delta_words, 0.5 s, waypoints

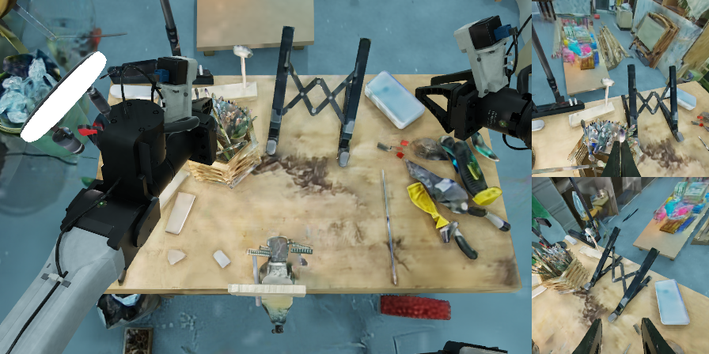R 243 561 361, -60 50 62, 78 19 60, 36. L -88 573 340, 37 40 84, 93 -16 -33, 3. Camera 816, 0 93 37, 100 0 0

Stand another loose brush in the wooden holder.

R right 0 tipaway 0 open 1 L right 4 down 7 away 1 tipnear 1 tipleft 1 close 3
